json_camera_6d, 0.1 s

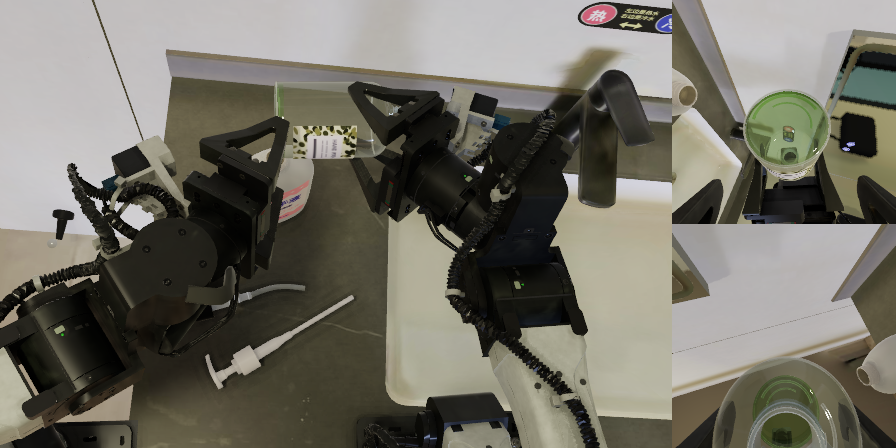R 21 -99 665, -70 -60 38, -6 58 81, 70. L -57 -53 626, 47 -70 54, 11 -56 -82, 93. Camera 851, 11 -31 -94
{"right": {"position": [0.021, -0.099, 0.665], "rotation": [0.707, -0.548, 0.446, -0.061, 0.582, 0.811], "gripper": 0.070}, "left": {"position": [-0.057, -0.053, 0.626], "rotation": [-0.874, -0.449, 0.186, 0.113, -0.559, -0.821], "gripper": 0.093}}

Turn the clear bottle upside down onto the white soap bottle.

{"right": {"position": [0.020, -0.098, 0.660], "rotation": [0.718, -0.531, 0.450, -0.097, 0.564, 0.820], "gripper": 0.029}, "left": {"position": [-0.057, -0.053, 0.626], "rotation": [-0.873, -0.451, 0.188, 0.112, -0.559, -0.821], "gripper": 0.094}}
